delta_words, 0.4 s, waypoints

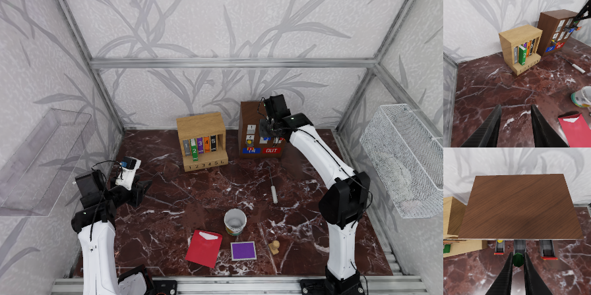R 186 655 645, -2 73 68, 100 2 1, 18. L -261 659 405, 37 50 78, 91 -1 -42, 44. Camera 889, 0 77 64, 100 0 0

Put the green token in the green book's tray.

R right 2 down 9 away 1 tipnear 1 close 18 L right 0 tipaway 0 open 1
